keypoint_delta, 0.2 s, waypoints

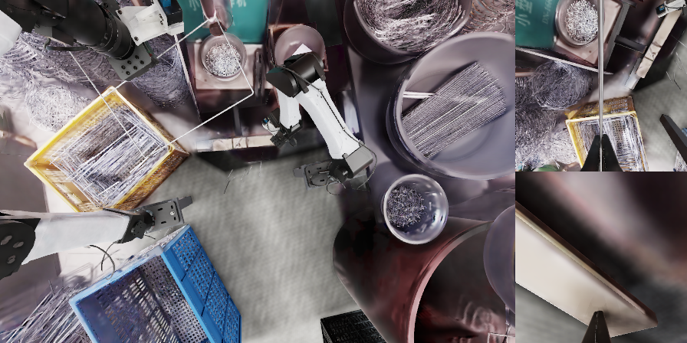R 180 894 186, 0 100 2, 67 -1 74, 0. L -198 382 244, 8 96 28, 49 21 -85, 4. Camera 974, 8 100 2, 100 -8 0

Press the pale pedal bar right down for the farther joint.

R503472496497501499497501499 L500500500498499504502501496
